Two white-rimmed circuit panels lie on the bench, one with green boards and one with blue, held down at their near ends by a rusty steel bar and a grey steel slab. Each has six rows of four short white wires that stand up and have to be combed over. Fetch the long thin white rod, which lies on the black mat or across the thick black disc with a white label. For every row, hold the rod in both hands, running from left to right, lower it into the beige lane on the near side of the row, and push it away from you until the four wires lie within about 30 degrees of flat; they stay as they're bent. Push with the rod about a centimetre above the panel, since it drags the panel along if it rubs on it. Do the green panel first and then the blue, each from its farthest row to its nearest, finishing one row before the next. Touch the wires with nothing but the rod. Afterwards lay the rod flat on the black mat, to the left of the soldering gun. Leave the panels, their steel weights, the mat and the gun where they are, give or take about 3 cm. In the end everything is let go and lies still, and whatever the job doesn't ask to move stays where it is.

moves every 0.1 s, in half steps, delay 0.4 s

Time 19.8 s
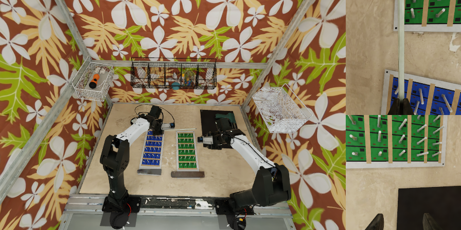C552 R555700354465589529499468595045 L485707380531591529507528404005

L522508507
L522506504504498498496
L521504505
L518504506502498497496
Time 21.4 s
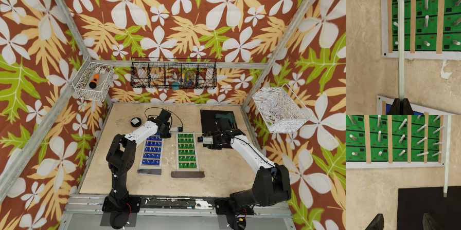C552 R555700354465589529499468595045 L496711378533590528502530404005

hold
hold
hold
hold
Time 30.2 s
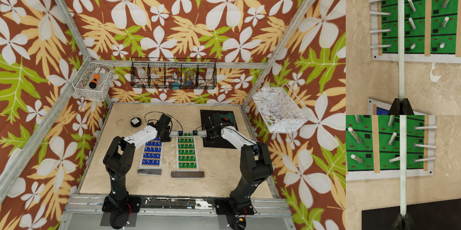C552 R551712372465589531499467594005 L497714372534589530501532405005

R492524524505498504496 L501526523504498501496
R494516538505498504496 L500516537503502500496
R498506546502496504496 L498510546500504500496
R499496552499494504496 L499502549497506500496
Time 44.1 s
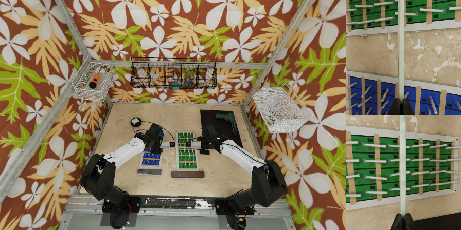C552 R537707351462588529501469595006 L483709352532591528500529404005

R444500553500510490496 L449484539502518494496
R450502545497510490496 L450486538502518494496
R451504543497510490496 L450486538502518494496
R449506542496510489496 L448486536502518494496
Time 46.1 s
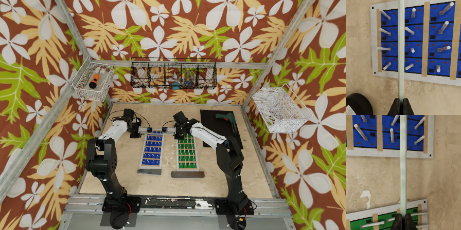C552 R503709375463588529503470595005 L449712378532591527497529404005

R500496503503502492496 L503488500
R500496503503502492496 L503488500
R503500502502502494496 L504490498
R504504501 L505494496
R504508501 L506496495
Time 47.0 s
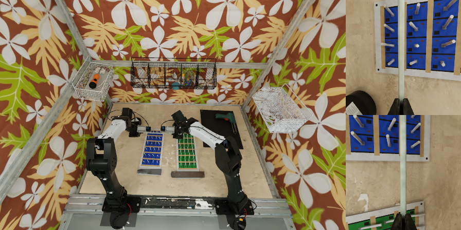C552 R502708376464588530504469595005 L447711379533590527497530405005

R506508502 L505496496
R506508502 L506496499
R506508502 L506496499
R504506501 L506496499
R504506501 L504496501
R504506501 L504496501
R504506501 L503496500
R504506501 L504496501
R504506501 L504496501
R504504501 L504496501
R504504501 L504496501
R504504501 L504496501
R504504501 L504496501
R504504501 L503496500
R503504500 L503496500
R503504500 L503496500
R503504500
R503504500
R503504500
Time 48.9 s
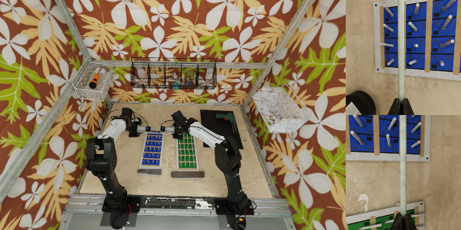C552 R502708376464588530503469595006 L447711379534590527497529404005

R503502500
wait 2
R481510519500502497496 L482502521
R462516539498504496496 L462508542503504500496
R459530542502504501496 L466528547504504501496
R468544523504502505496 L481552533506502499496
R488548496 L493568510
R492548491500502503496 L496572502502500501496
R494546488496502502496 L495570496498500503496
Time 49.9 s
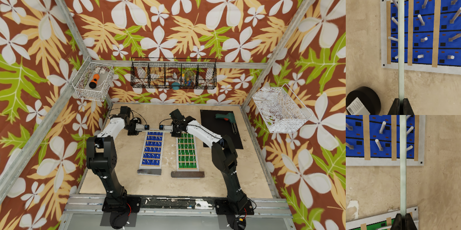C552 R498710381465588531503468595006 L444710383534590528497531405005

R495544486494502501496 L495566494495498504496
R495530486 L494552495496498505496
R495518486 L494538495
R494508488 L492528497
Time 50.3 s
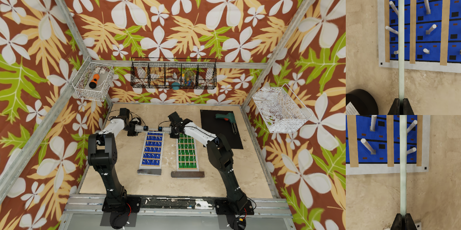C552 R497718383466588532504467594005 L443718384536589528497531405005

R494504488 L492524497
R494504488 L494524495496498505496
R494504488 L494526495496498505496
R494502488 L492524497496498505496
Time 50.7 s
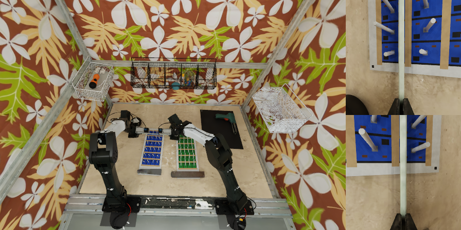C552 R497723382466589532504467594006 L443722384536589528497531405005

R493500490 L492520497496498505496
R498494509496496502496 L494512515496498505496
R504486528496492502496 L495504531496496505496
R505486544496492502496 L497502548496496505496
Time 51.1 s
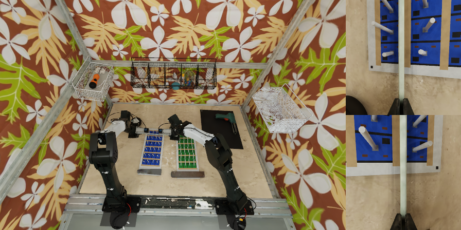C552 R498723382467589532504468595006 L443723384537589527497531405005

R503484550498492503496 L501496556497494508496
R500482547496492505496 L501496556497494508496
R499484549496492505496 L502498554495494506496
R494474538498494506496 L498490540497494508496
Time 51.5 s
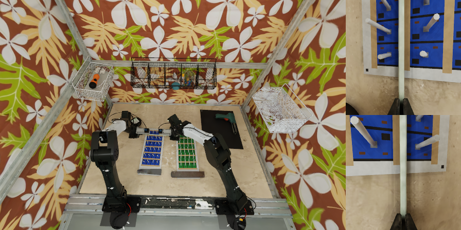C552 R498725385468590530504470595006 L444725386538589525497528404005

R492462524500496507496 L495484526497496508496
R489420492501498508496 L492448491497496508496
R485384474504500511496 L490414470501496508496
R479370455512502514496 L484406448508498509496
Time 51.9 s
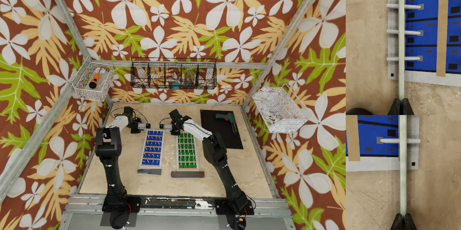C552 R499725393469590530503470595005 L445725395538589525497529404005

R473352443523504517496 L478392439518498509496
R471374431524504518496 L475416429521498508496
R470404433522504521496 L477446431520500507496
R469430455517502520496 L480474453515500506496
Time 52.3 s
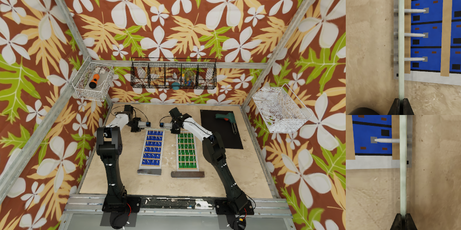C552 R500721391470591528503472596005 L445721393538590523497526404005

R471454469515502521496 L483498470514500508496
R471464479516498519496 L481508481515498506496
R475486484511498516496 L485522487511498506496
R475500497509498514496 L483526500508498506496
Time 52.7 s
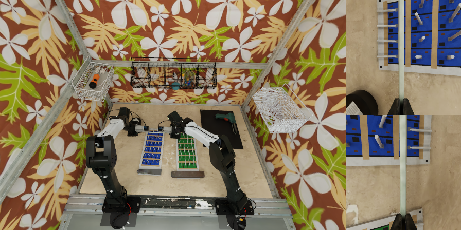C552 R499713376470590531504469595005 L445713378537589527496530405005

R477512508507496510496 L483530513508498506496
R479506512507496510496 L485524514505498506496
R481500526504492511496 L487520528505496506496
R483492540506490512496 L489512542505496506496
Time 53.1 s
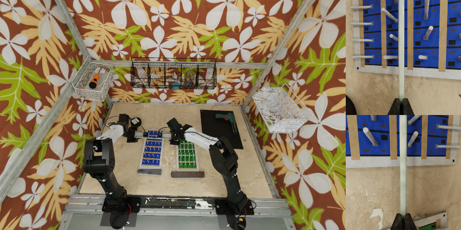C552 R499720370470590531505469595005 L444719373537589526496530405005

R487490548500488510496 L493510550499494504496
R490488550497486508496 L494506555494492505496
R490480554497488508496 L496500559494492505496
R490478550498488509496 L497498555495492506496
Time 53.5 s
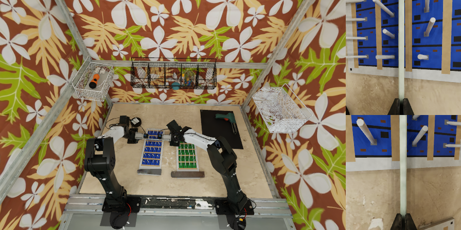C552 R498724372470590531505469595005 L444724374537589526496530405005

R490466540498490509496 L494490538495492506496
R488456526500492510496 L491482523495492506496
R483414500504496511496 L488446496498494506496
R479378477508498513496 L485414477501496508496
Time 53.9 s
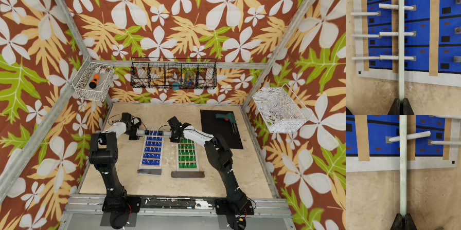C552 R499726380470590530504470595005 L445725382537589526496529404005

R478372456511500516496 L481412449504496508496
R474364444517502517496 L477408431510498507496
R476386452519502519496 L477434433508498506496
R471416449516502519496 L479464437510500507496
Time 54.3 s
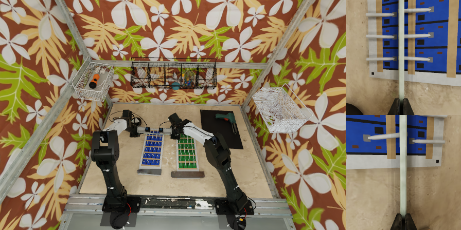C552 R500724382470591528504472596005 L445723384537590524496527404005

R471436444516502519496 L480484443512500507496
R474442458513502519496 L482490454512498507496
R471446469516500519496 L483494470515498506496
R470456480517498520496 L482502484518498506496
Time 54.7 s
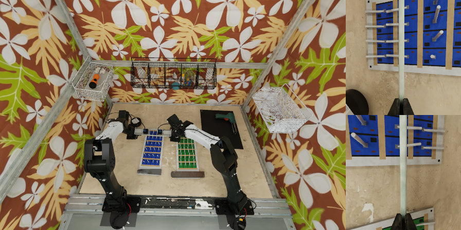C552 R499714373470590531504469595005 L445713375537589526496530405005

R473486485511498518496 L483524490512498507496
R475506494507496515496 L483534500508498506496
R474514508506496512496 L483534513508498506496
R474506528507492515496 L485526534508496506496
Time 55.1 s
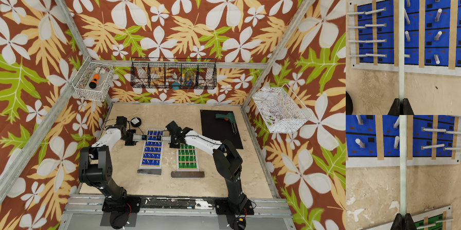C552 R498716362470590532504468595005 L444715364537589527496531405005

R475498541505488514496 L486522547505496506496
R482492549501488513496 L492514554501494506496
R486484552497486510496 L495504561498492506496
R487476558500486510496 L495496564498492506496
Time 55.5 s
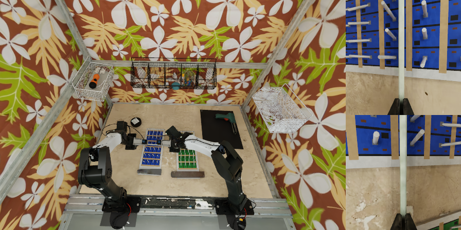C552 R498722360471590532505468595005 L444722362537589527496531405005

R487476555500488510496 L493496560497492508496
R485464541500490510496 L489490542495492506496
R484454528500492510496 L487484525494494508496
R482414501503496512496 L484446498497494508496
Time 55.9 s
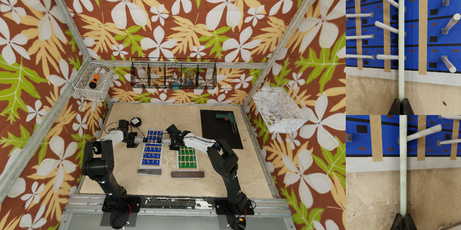C552 R499726367470591530504470595005 L444725369537589526496529404005

R479376482508498513496 L483414480501494508496
R482378457508500513496 L480418450502496507496
R485380439511502513496 L477422431505496506496
R486404438511502513496 L479448425502498507496
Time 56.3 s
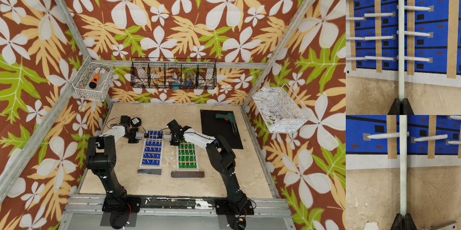C552 R499724372470591530504470595005 L445723375537589525496529404005

R483426435509502514496 L482474420
R479436447510502517496 L483486428501500506496
R476434455511502518496 L483486433502498507496
R477442471513500517496 L480486453504498505496
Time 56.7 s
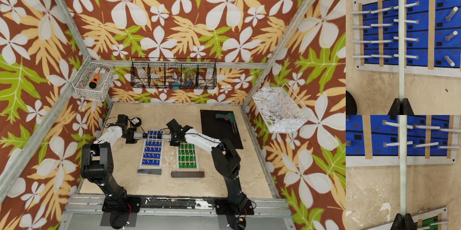C552 R499715365470590531504469595005 L444714367537589526496530405005

R479450485511500516496 L483490473504498505496
R482460491508498513496 L485496484502498507496
R482462494506498512496 L486498485501498506496
R484462495506496512496 L486492489502496507496
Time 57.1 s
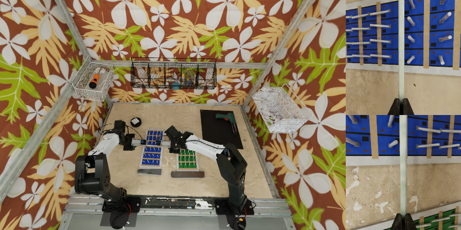C552 R498713354471591530504470595005 L444713356537589525496529404005

R482464494506496512496 L486492489504496505496
R483466493506496512496 L486492489504498505496
R484466491504496511496 L484490491504498505496
R485466494504496511496 L488488493505498506496
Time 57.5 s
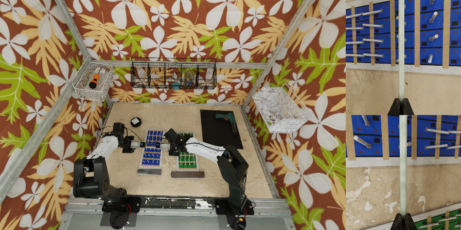C552 R497714351471591530505470595005 L443713353537589525496528404005

R485464497504496511496 L488486496505496506496
R487462498507494510496 L488484499505496506496
R487462501507496510496 L489484502505498506496
R487462501507496510496 L489484502505498506496
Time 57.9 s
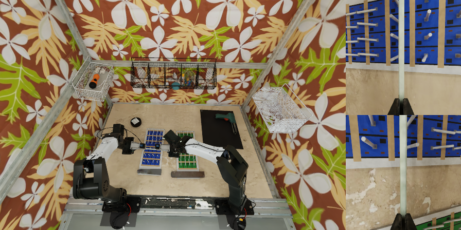C552 R497716349471591529505471596005 L443714351537590524496527404005

R487460501507496510496 L489484502505496506496
R488460499506494509496 L490486503505498504496
R490464500504496508496 L492490501
R490472500501496508496 L492498504
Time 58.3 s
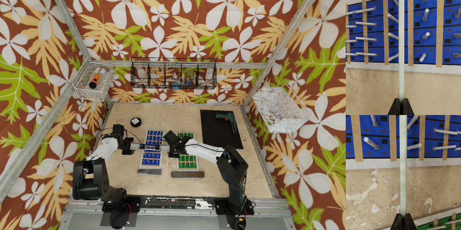C552 R497716348471591529505471596005 L443715351537590524496528404005

R490476500501496508496 L492502504
R489478502501496508496 L492504504
R489480502501496508496 L491504506
R489482502501496508496 L489504504
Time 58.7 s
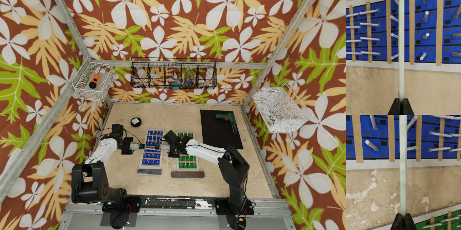C552 R497714348470590531505469595005 L443712350536589526496530405005

R488486503501496508496 L489504504501498506496
R487488501500498507496 L490506503500498507496
R487490501501498506496 L490506503500498507496
R489490502501498506496 L492506504500498507496
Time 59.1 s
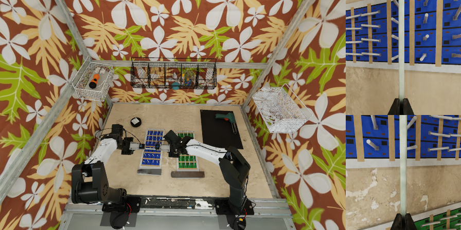C552 R497713348470590531504469595005 L443712350538589526496530405005

R489490502501498506496 L492506504500498507496
R489490502 L492506504498498506496
R490492500 L493506502
R492492501 L494506501
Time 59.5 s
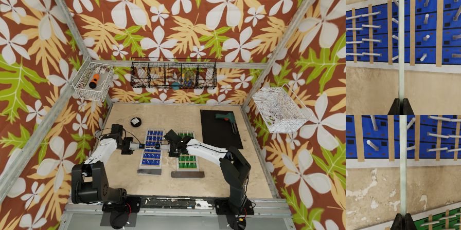C552 R497712348469590531504469595005 L443712350538589526496530405005

R494494501 L497506500
R496494499 L497504500
R496494499 L500504500
R497494500
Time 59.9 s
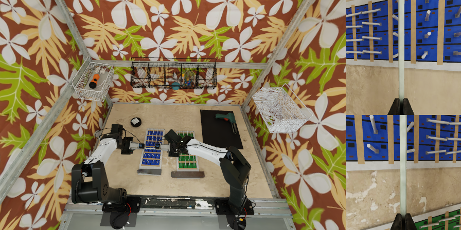C552 R496712349468590530504469595005 L442712351536589527496530405005

R497494500
R497496500
hold
hold
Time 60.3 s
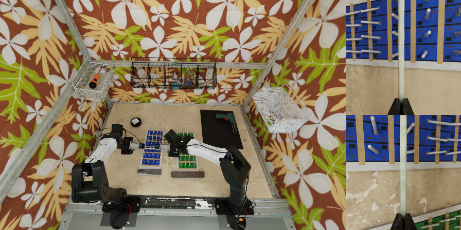C552 R496712348467590530504470595005 L442712351535590526496529405005

hold
hold
R494516505504500501496 L502516507506502499496
R488532509506500505496 L499532514510502500496
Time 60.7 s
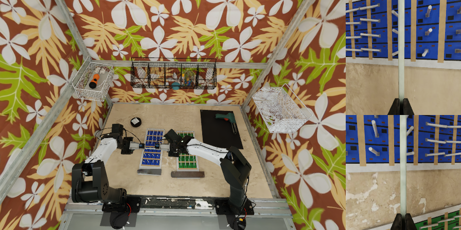C552 R495711348466589530504470595005 L441712351534590526496529404005

R491548506506500505496 L500550510508502499496
R493566500 L503560502
R498572496500500500496 L503556492500502497496
R504576495496502495496 L503552485495502496496
R504566498496502495496 L503534485
R504558498496502495496 L503520485
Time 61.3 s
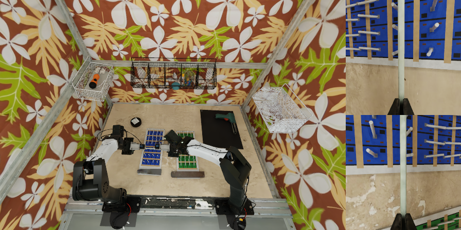C552 R495713349465588532504468594005 L441717352533590529496532405005

R504550498496502495496 L505510484
R504548498496502495496 L505508484
R504548498496502495496 L505508484
R504548498496502495496 L505508484
